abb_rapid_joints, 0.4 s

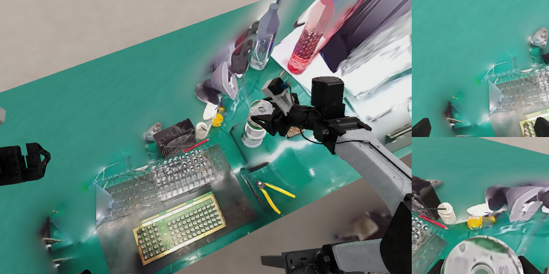R joints 2 91 59 -11 -39 -30, 410 -185 184, 54 66 -52, 77 -64 -1, 66. L joints 14 75 96 -83 6 11, 271 360 320, 48 1 -88, 3 -100 1, 94. Camera 56 9 817, 41 -4 -91, -11 -99 0
T_ROB_R: MoveAbsJ [2.4,90.7,59.3,-11.2,-39.4,-29.7], vmax, fine, tool0;
T_ROB_R: g_MoveTo 65.8;
T_ROB_L: MoveAbsJ [14.1,75.4,95.8,-82.6,6.4,10.7], vmax, fine, tool0;
T_ROB_L: g_MoveTo 94.3;

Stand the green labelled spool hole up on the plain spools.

T_ROB_R: MoveAbsJ [2.4,90.6,59.4,-11.1,-39.4,-29.6], vmax, fine, tool0;
T_ROB_R: g_MoveTo 94.3;
T_ROB_L: g_MoveTo 94.6;
